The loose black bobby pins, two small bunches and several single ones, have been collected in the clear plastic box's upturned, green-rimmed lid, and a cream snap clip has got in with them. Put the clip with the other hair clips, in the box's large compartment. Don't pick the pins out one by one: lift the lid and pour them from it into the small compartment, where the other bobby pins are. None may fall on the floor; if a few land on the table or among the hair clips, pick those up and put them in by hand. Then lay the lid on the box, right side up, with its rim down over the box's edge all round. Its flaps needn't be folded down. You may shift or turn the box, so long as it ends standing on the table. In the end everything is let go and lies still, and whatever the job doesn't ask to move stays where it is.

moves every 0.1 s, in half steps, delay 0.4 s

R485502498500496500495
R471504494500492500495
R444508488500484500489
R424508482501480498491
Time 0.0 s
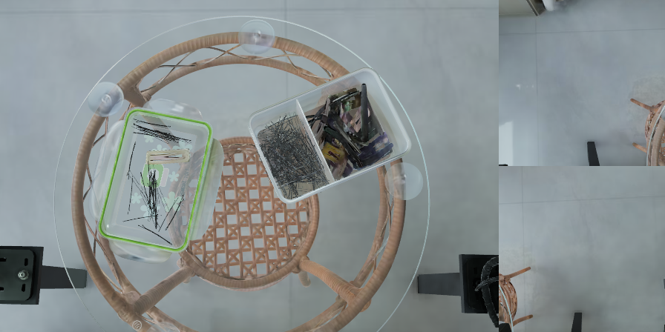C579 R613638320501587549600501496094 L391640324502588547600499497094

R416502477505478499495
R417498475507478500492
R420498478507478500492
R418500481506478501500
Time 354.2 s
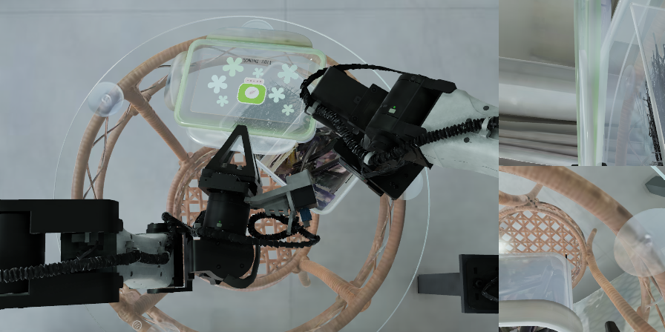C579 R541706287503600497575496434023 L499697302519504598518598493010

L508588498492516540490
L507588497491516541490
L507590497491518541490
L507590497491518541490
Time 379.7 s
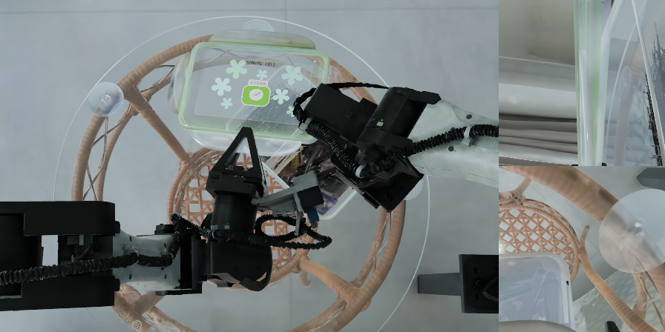C579 R542710283505600493572492431023 L501697301517506598516598492010

R485468498505500508500 L476634493487520572490
R485468498505500508500 L476634493487520572490
R485468498505500508500 L476634493487520572490
R485468498505500508500 L476632493487520572490
R485466498505500508500 L476632493487520572490
R483464497505500508500 L476632493487520572490
R484464495505500508500 L476634493487520572490
R483464494505500508500 L476632493487520572490
R483462494504500509500 L476634493487520572490
R481462493502500508500 L476632493487520572490
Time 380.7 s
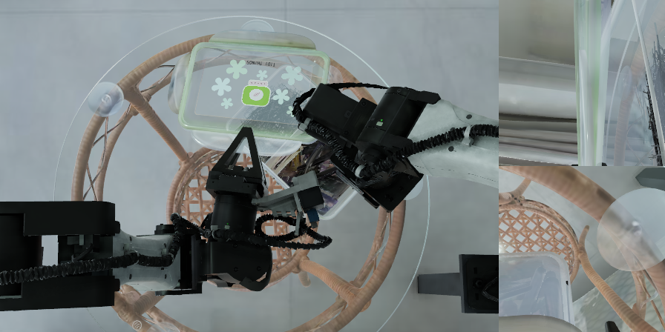C579 R542710283506600493572491431023 L501697301517506598516598492010

R481462493502500508500 L476632493487520572490
R481462493504500509500 L476634493487520572490
R481462493504500509500 L476634493487520572490
R480462495504500509500 L476634493487520572490
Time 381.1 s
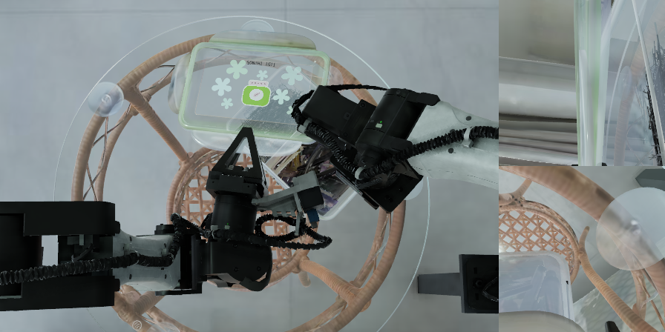C579 R542709283506600494572491431023 L501697301517506598516598492010

R480462495504500509493 L476632493487520572490
R480462495504500509493 L476632493487520572490
R483462494504500509500 L476632493487518572490
R483462494502500508500 L475632494489518573490
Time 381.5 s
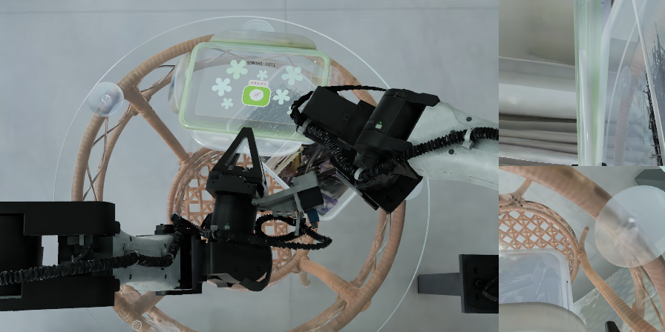C579 R541709283507600494572491431023 L501697301517506598516598492010

R483460494502500508500 L475632494489518573490
R483460494502500508500 L475632494489518573490
R483462494504500509500 L475632494489518573490
R484462492504500509500 L475632494489518573490
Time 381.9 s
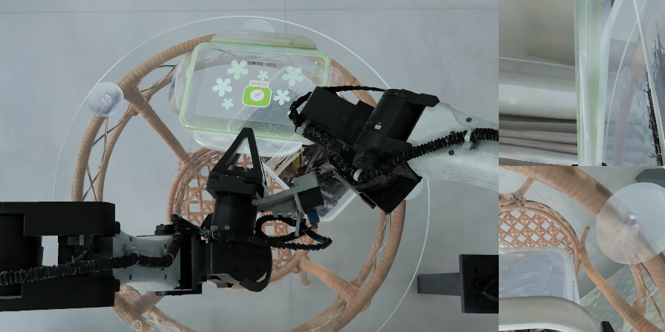C579 R541708283506600495571492431017 L501697301518506598516598491010

R482462491504500509500 L475632494489518573490
R482460491502502508500 L475630494489518573490
R481460493501500510500 L475630494489518573490
R481460493501500510500 L475630494489518573490
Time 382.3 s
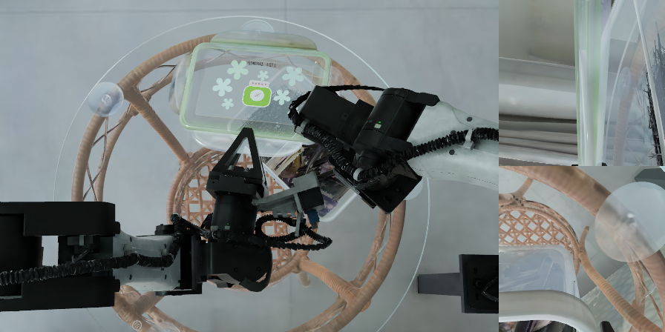C579 R541708283507600494571491430017 L501697301518506598516598491010

R481462493501500510500 L475630494489518573490
R482462491503500511500 L475630494489518573490
R482460491503500511500 L475630494489518573490
R480460490503500511500 L475632494489518573490
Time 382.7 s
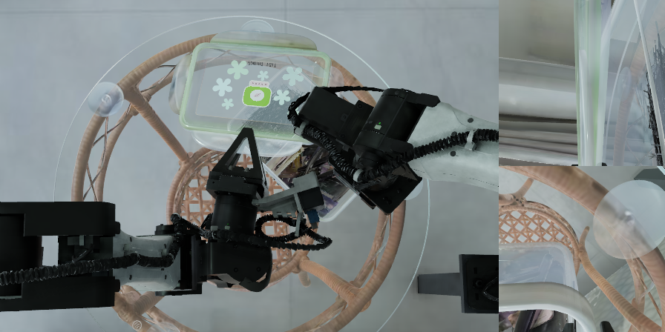C579 R541707282507600495571491430017 L501697301518506598516598491010

R479460492501500510500 L475632494489518573490
R481462493501502510500 L475630494489518573490
R481462493501500510500 L475630494489518573490
R481464493503500511500 L475630494489518573490
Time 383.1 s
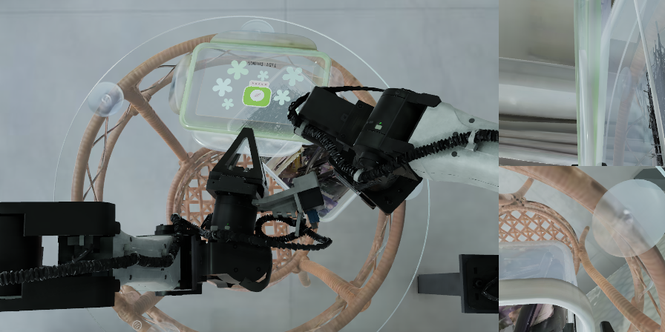C579 R541706282507600495571491430017 L501697301518506598516598491010

R481464493503500511500 L475630494489518573490
R481466493503500511500 L475630494489518573490
R481466493501500510500 L475630494489518573490
R481466493501500510500 L475630494489518573490
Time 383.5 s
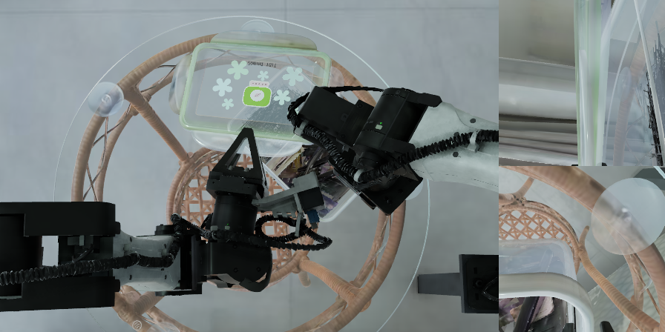C579 R541706282507600495570491430017 L501697301518506598516598491010

R481466493503500511500 L475632494489518573490
R481466493503500511500 L475630494489518573490
R481464493503500511500 L475630494489518573490
R479464492501500510500 L475630494489518573490
R480462490501500510500 L475630494489518573490
R480460490503500511500 L475630494489518573490
R480462490503500511500 L475632494489518573490
R480462490503500511500 L475630494489518573490
R480460490503500511500 L475630494489518573490
R480460490501500510500 L475630494489518573490
R480460490501500510500 L475630494489518573490
R482460491503500511500 L475630494489518573490
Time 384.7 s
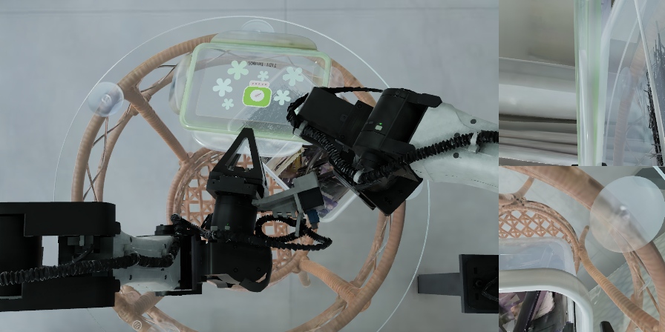C579 R541705282507600495570491429017 L501697301518506598517598491010

R482460491503500511493 L475630494489518573490
R480460490502500513493 L475630494489518573490
R482460491501502510500 L474630496489518573490
R482462491501502510500 L474630496489518573490
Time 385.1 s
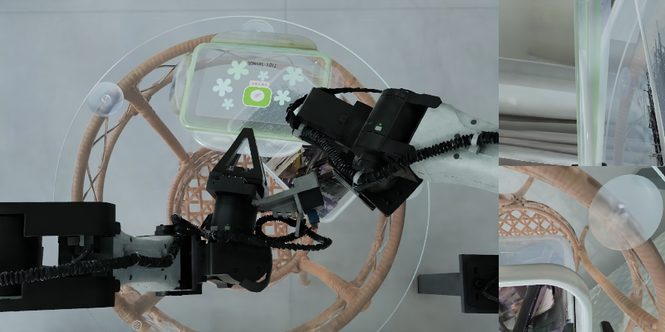C579 R541705282508600495570491429017 L501697301518506598517598491010

R483460490501500510500 L474630496489518573490
R483462490501500510500 L474630496489518573490
R481462489501500510500 L474630496489518573490
R481460489501500510500 L474632496489518573490
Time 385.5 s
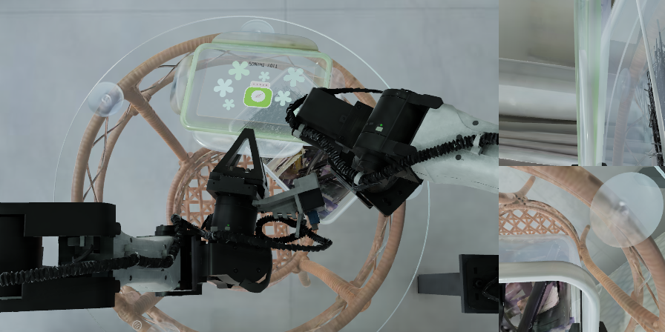C579 R540704282507600495570492429009 L501697301518506598517598491010

R481460489501500510500 L474632496489518573490
R481460489501500510500 L474632496489518573490
R480460490500502512500 L474632496489518573490
R481460489500502512500 L473632495489518573490
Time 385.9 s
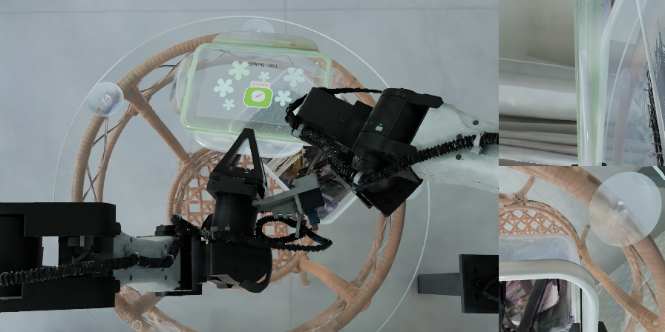C579 R540704281507600495569492428009 L501697301518506598517598491010

R481460489500502512500 L473632495489518573490
R481458489500500512500 L472632497489518573490
R481460489500500512500 L472632497489518573490
R481460489500500512500 L472632497489518573490
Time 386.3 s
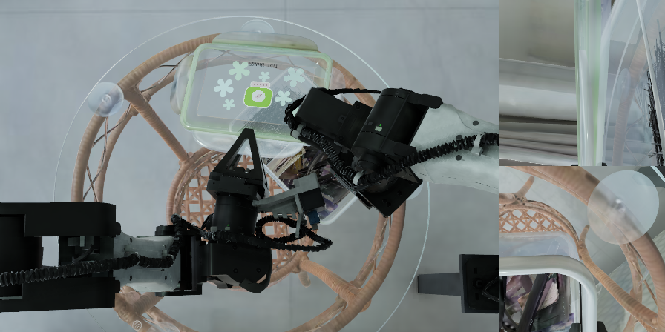C579 R540703281508600495569491428009 L501697301518506598517598491010

R480462490502500513500 L473632495489518573490
R481462489502500513500 L472632497489518573490
R481462489502500513500 L472632497489518573490
R481462489500500512500 L472632497489518573490
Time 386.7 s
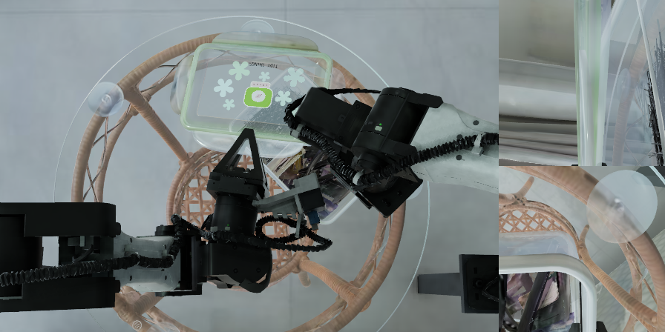C579 R540703281508600495569491428009 L501697300518506598517598491010

R480464490500500512500 L472632497489518573490
R480464490500500512500 L472634497489518573490
R480464490500500512500 L472634497489518573490
R480464490501500510500 L472634497489518573490
R481462489500500512500 L472632497489518573490
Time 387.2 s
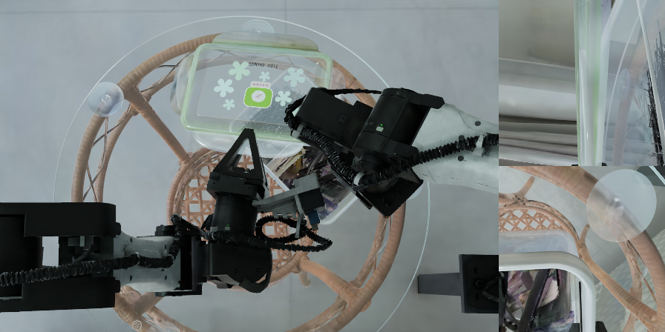C579 R540702281507600495569491428009 L501697300518506598517598491010

R481460489500500512500 L472632497489518573490
R481460489500500512500 L472632497489518573490
R481460489500500512500 L472634497489518573490
R481458489500500512500 L472632497489518573490
R481458489500500512500 L472632497489518573490
R481458489502500513500 L472634497489518573490
R481458489502500513500 L472634497489516573490
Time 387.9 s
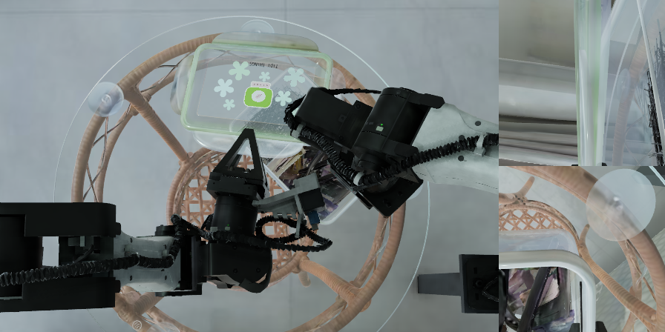C579 R540702281508600495568491428009 L501697300518506598517598491010

R481458489502500513500 L472632497489518573490
R481460489500500512500 L472632497489518573490
R481460489500500512500 L472632497488516574490
R481460489500500512500 L472632497488516574490
